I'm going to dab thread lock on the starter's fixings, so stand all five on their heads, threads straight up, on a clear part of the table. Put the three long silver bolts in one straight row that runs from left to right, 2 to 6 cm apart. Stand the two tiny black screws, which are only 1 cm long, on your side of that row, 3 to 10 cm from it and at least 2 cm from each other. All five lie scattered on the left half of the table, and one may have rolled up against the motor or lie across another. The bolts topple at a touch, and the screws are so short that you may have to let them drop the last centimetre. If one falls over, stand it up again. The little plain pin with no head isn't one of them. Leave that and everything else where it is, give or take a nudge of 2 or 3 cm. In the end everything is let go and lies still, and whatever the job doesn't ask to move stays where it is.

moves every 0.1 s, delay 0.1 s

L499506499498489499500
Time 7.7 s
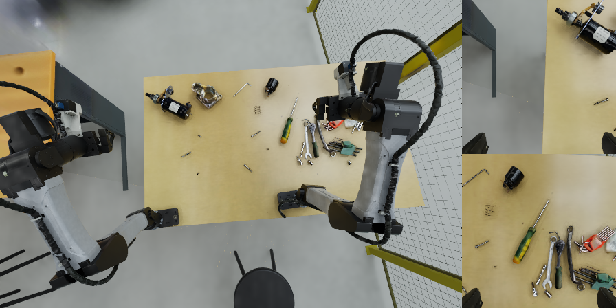C579 R574652317494588547599500514093 L400652290493588547599501513093

L499511499497478497500
L511526499493470494489
L521535500491464492489
L532545501489460490484
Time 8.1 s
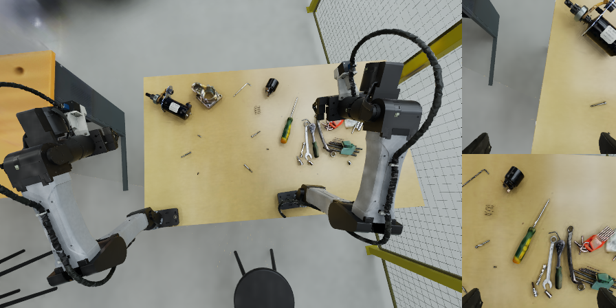C579 R574652317494588547599500514093 L404657290489591540596499528086

L536549503489456489490
L539555506488452486484
L542560508488450483489
L545563509488447480482
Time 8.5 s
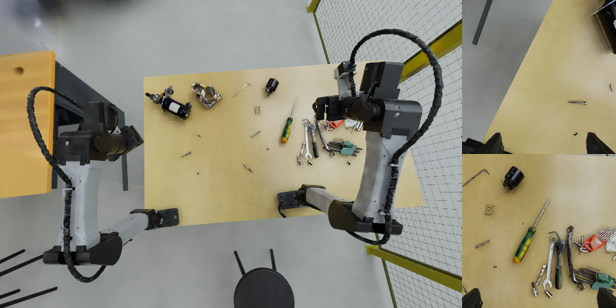C579 R574652317494588547599500514093 L418674291490597521580495559066

L550564511489446478488
L554565511491446475481
L556566511492446473487
L551564503492451475483
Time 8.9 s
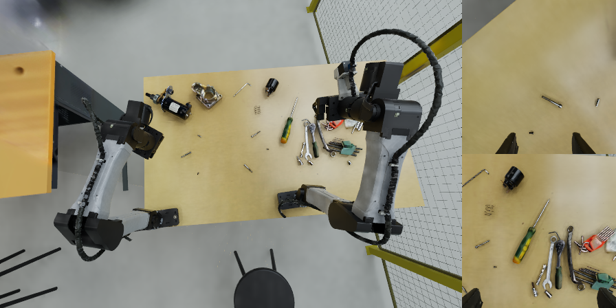C579 R574652317494588547599500514093 L433695293503600506542493590042

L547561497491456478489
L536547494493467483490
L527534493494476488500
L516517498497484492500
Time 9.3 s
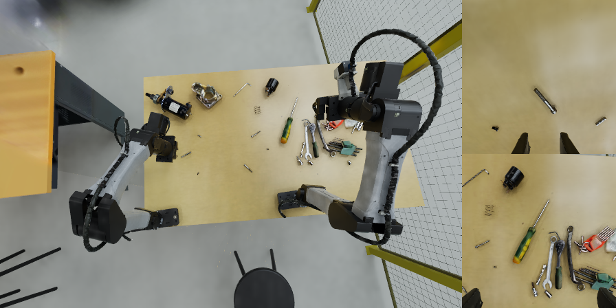C579 R574652317494588547599500514093 L445714291519598502504498600026

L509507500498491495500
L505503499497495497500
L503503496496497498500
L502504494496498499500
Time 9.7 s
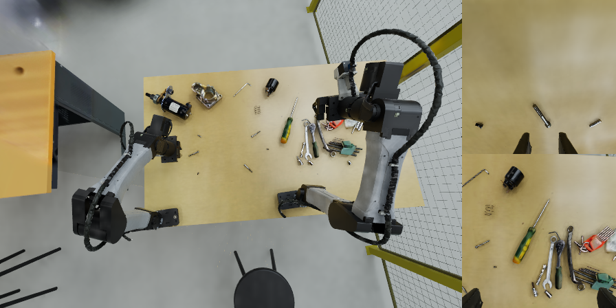C579 R574652317494588547599500514093 L447717292523597505495496600025

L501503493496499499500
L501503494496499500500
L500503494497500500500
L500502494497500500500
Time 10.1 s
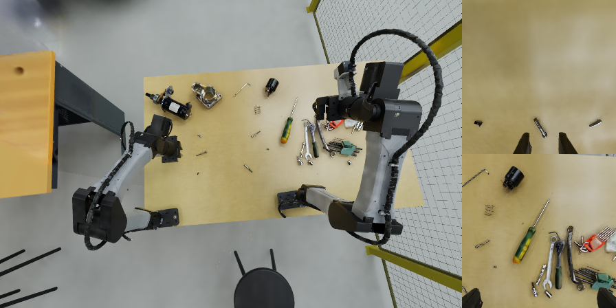C579 R574652317494588547599500514093 L448717292524597504493498600025

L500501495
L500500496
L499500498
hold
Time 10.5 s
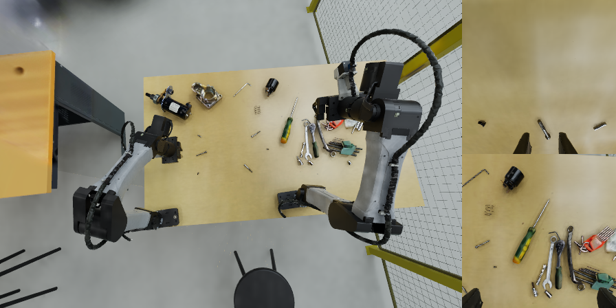C579 R574652317494588547599500514093 L448717291525597502493500600025

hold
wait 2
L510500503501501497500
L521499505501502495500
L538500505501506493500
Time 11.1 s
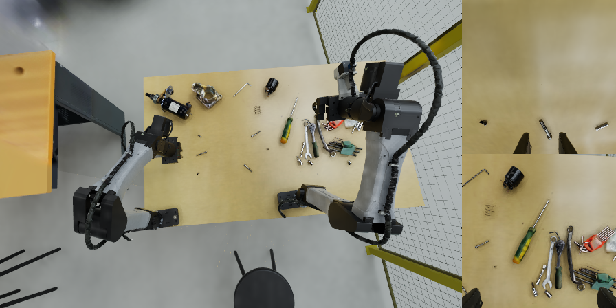C579 R574652317494588547599500514093 L449717290525597501494500600025

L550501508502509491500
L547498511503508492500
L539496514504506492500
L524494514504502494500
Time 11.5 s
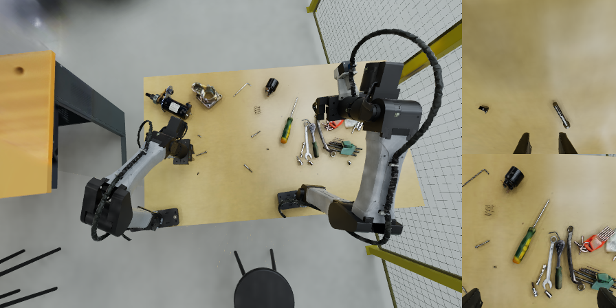C579 R574652317494588547599500514093 L462720288530595495505504600025

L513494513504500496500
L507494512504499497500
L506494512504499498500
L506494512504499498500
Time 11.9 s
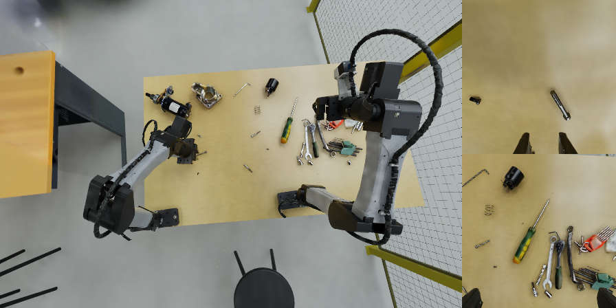C579 R574652317494588547599500514093 L465720289532594495506503600025

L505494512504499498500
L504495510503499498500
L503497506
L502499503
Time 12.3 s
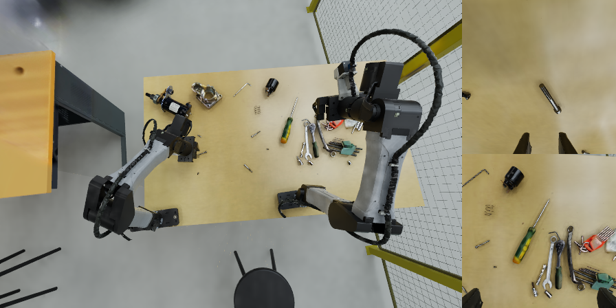C579 R574652317494588547599500514093 L466718291534594498505500600025

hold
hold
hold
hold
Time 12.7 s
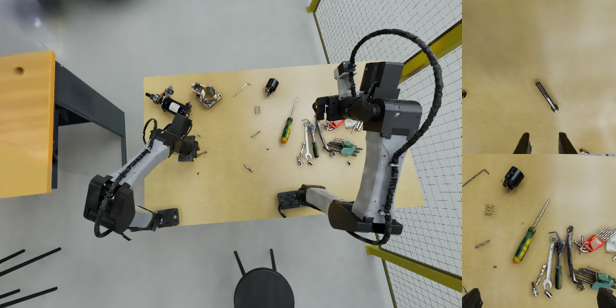C579 R574652317494588547599500514093 L466718292534594498505500600025

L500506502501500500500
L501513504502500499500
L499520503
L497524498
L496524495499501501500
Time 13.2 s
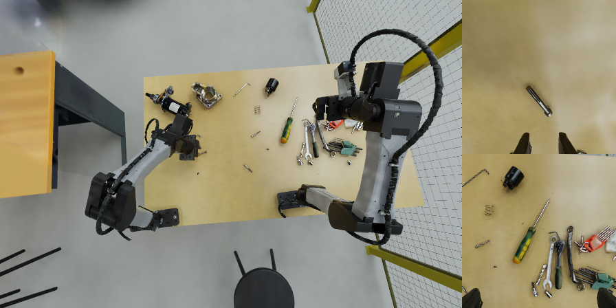C579 R574652317494588547599500514093 L467721294535594500505498600025

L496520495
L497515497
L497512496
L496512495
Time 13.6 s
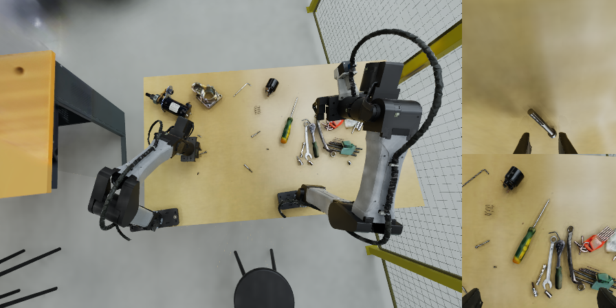C579 R574652317494588547599500514093 L467726293535594500505498600025

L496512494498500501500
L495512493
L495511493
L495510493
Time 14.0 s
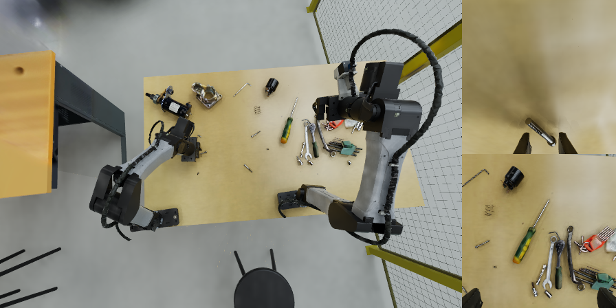C579 R574652317494588547599500514093 L467728294535594500505498600025

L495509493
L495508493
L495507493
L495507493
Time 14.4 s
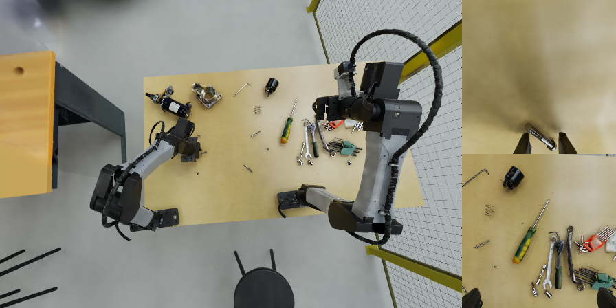C579 R574652317494588547599500514093 L467728294535594500505498600025

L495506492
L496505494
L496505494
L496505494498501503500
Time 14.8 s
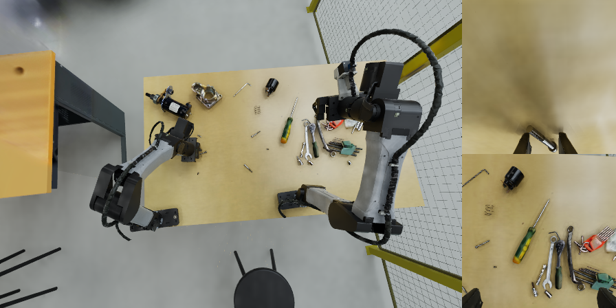C579 R574652317494588547599500514093 L467729293536593500505498600025

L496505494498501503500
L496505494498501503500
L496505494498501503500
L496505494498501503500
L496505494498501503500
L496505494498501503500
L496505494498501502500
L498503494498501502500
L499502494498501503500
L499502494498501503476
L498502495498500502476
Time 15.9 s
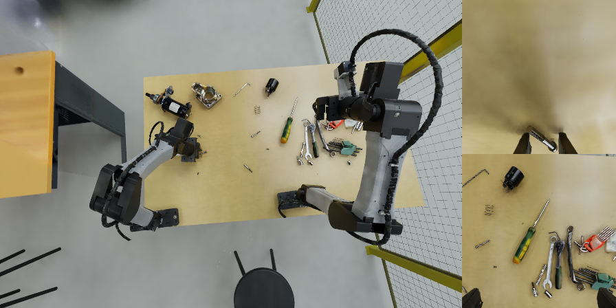C579 R574652317494588547599500514093 L467729293537593499505499600017

L498502497499500502491
L498502498
L498502498
L498502498
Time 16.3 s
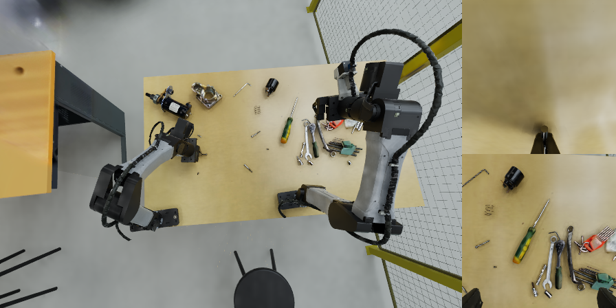C579 R574652317494588547599500514093 L467729292536593499505500600004

L498502498
L498501498
L499501498
L498501498
L498501498
L499501498
L499501498
L498501498
L498501498
L498502498
L499502498
L499501498
L498501498
L496499495498500503497
L494496492497500504497
L491489491497502508497
L487482491497503511497
L489477495500509518497
L495472502505515522497
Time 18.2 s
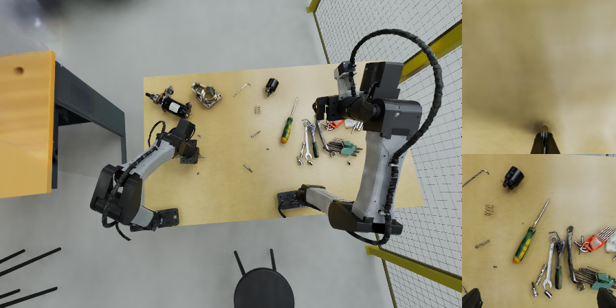C579 R574652317494588547599500514093 L464729289527596494507504600004

L507471511511523526497
L512476513513529531497
L513482513515531535497
L513484514518532536497
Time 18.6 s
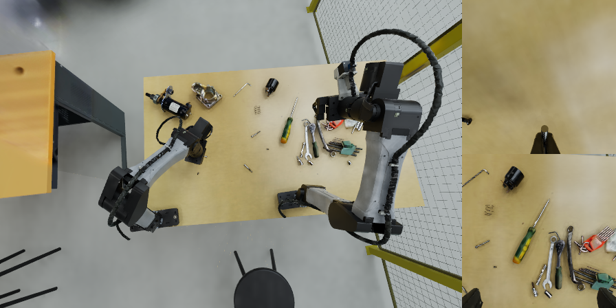C579 R574652317494588547599500514093 L469723290500600500531500595004

L514482516523532534497
L516479519527532532497
L521477521532532529497
L526476522535532527497
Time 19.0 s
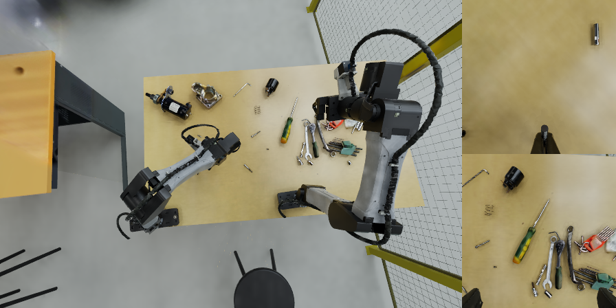C579 R574652317494588547599500514093 L475722290470592524563500578004

L531475523538532522497
L534476521540532519497
L531478516539530515497
L533478514539528512497
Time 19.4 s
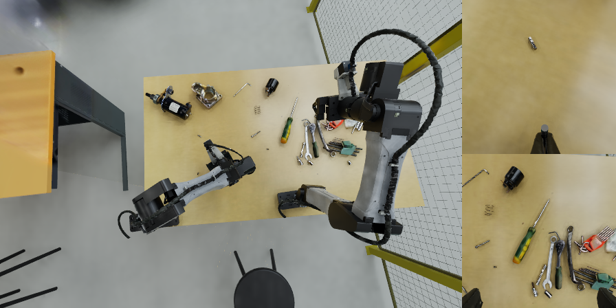C579 R574652317494588547599500514093 L483720291465570562587499550004

L529477512535524507497
L528473512533520502497
L523473511527515498497
L520473509524511495497
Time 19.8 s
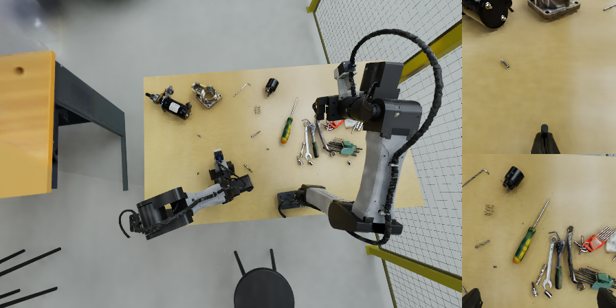C579 R574652317494588547599500514093 L486722290476545586597506523004

L517479508518507492497
L515487506514505492497
L513494507510502493497
L511501506507501494497
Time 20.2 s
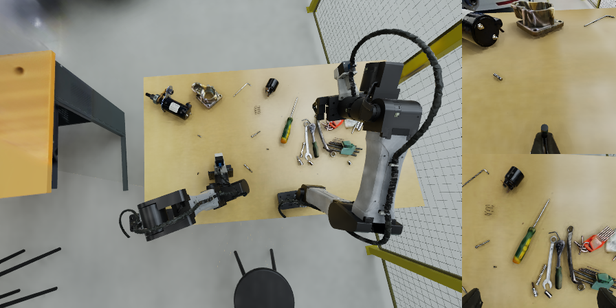C579 R574652317494588547599500514093 L487722290484533593599506515004

L510500505505500495497
L509497505504500494497
L508497504502501495497
L508497503501501495497
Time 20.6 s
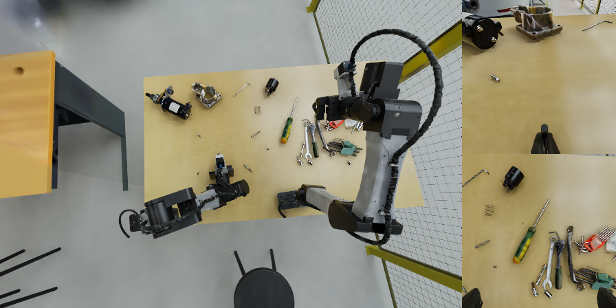C579 R574652317494588547599500514093 L487724291484529594599505516004

L508497503500501495497
L508497503500501495497
L508497503500501495497
L508497503500501495497
L508497503500501496497
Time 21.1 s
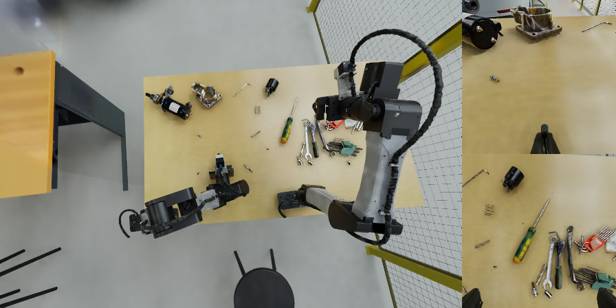C579 R574652317494588547599500514093 L487724291484528595599504516004

L507497503500501496497
L506497502500501497497
L505497502
L503498501
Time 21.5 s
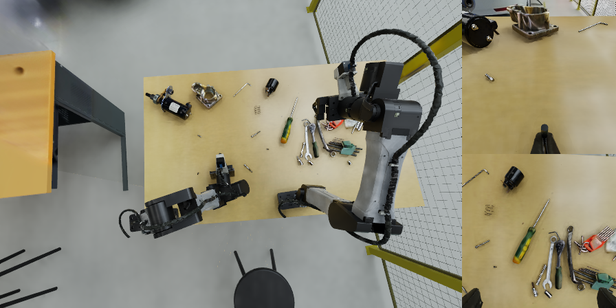C579 R574652317494588547599500514093 L489724291486529595599502514004

L502498501
L501498501
L501498501
L500498500
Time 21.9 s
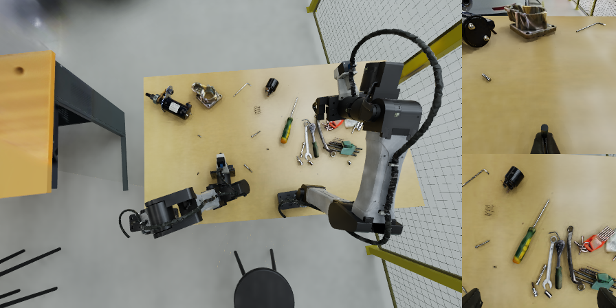C579 R574652317494588547599500514093 L489723291487529595599501514004

hold
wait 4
L499499500500499500521
L499499500500499500521
L499499500500499500516
